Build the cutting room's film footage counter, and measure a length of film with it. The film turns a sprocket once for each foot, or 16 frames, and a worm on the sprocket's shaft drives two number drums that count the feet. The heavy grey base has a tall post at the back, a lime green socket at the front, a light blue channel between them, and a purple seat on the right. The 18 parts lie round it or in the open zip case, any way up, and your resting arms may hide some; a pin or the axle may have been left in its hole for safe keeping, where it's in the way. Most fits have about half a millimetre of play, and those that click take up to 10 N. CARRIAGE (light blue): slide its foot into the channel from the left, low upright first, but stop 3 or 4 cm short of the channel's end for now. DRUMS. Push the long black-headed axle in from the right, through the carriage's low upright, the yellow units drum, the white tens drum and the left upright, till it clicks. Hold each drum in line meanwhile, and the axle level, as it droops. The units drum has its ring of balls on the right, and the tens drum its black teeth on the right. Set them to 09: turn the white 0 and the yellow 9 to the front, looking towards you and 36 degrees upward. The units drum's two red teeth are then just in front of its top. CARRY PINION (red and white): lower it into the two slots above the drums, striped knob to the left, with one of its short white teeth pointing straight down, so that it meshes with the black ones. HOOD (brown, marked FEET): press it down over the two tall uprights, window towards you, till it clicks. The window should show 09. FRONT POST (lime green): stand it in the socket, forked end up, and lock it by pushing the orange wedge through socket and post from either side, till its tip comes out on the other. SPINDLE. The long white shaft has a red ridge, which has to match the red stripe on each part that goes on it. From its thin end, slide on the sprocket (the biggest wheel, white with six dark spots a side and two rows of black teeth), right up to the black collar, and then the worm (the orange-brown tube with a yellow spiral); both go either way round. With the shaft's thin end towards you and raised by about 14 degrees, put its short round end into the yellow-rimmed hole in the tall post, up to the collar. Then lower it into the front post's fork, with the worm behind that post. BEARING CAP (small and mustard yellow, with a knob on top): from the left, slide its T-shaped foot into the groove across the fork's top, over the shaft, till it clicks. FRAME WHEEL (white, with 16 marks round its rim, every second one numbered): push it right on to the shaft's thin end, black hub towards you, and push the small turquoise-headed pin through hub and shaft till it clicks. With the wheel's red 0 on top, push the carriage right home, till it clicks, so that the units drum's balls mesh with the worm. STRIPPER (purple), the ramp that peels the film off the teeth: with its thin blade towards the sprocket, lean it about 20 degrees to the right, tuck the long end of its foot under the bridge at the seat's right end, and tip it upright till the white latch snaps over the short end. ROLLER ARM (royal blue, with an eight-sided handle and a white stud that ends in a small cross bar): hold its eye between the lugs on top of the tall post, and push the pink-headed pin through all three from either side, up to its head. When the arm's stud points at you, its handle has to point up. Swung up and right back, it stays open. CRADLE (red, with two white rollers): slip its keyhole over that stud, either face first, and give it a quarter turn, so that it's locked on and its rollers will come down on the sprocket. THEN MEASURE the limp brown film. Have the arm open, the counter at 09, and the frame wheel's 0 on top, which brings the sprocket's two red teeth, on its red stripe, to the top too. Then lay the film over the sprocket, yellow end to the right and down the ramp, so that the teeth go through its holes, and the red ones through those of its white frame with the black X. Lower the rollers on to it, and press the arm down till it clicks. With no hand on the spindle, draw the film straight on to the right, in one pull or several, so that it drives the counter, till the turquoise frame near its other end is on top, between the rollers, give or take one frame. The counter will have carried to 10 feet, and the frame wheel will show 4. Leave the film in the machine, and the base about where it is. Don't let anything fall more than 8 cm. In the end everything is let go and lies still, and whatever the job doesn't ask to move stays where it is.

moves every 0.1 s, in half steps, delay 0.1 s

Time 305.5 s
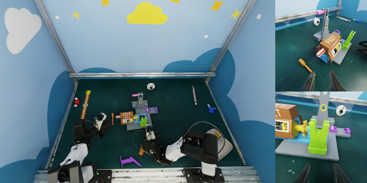C552 R524718344477534591596490527044 L466701350560537571578496437027

R506418492509470521500 L483508527503466502500
R512416496509468521500 L482504526505466503500
R514416498509464519500 L483504525505468503500
R518416498509462519500 L484508523503468502500
R523416499510462517500 L485508521503470502500
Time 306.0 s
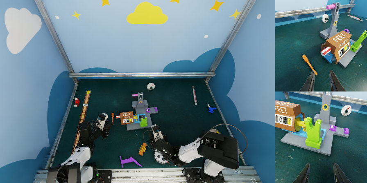C552 R533713342462538584590492544044 L466705352548539578586496449027

R524418500512464518500 L483508520503470502500
R524420500513466516500 L483506520503470502500
R520426499512468514500 L483504520504470501500
R516430499512468514500 L483504520504472501500
R511436498514470512500 L483504517504472501500
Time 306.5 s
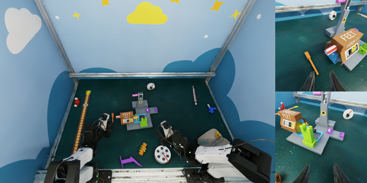C552 R542705343449537577583498556044 L466709354538543582592496460027

R511442495513472509500 L485500518506472502500
R507444493515472510500 L485500518506472502500
R509440494518472510500 L483500517506472502500
R511440495518472510500 L480502518506470499500
R510438497519472508500 L481500516506470499500
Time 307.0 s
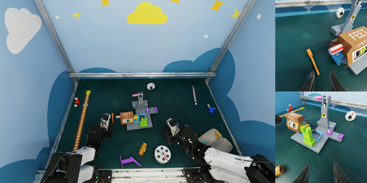C552 R548702343440538571577502564044 L466712355528545585595496470027

R508438496520470509500 L481500516506470499500
R507434497520470509500 L481498516507470500500
R507428497525470510500 L481500516506470502500
R504420498527468510500 L481502516504468501500
R504414501529466511500 L481500516506466499500
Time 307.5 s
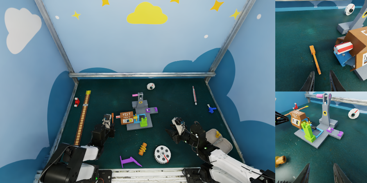C552 R555701342433540563570507571044 L466716356517549585598497482027

R506412502530466509500 L482498519506466499500
R510414502531464507500 L482496522507466500500
R513416499533464506500 L484492526507464500500
R518418503533464506500 L486492524507466500500
R518424503534464504500 L487492522507466500500
